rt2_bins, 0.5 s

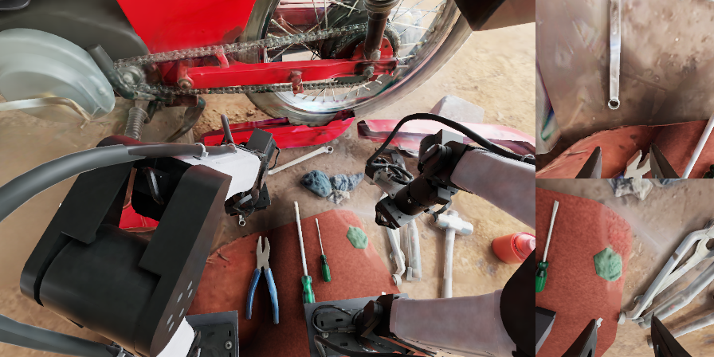R 221 -288 154, -1 0 -100, 42 -91 0, 44. L 283 45 110, 6 -1 -100, 15 -99 2, 38. Camera 72 43 703, 44 -9 -90, -9 -99 6

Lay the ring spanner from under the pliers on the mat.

0 128 128 128 128 128 128 133 169 144 119 132 126 124 147
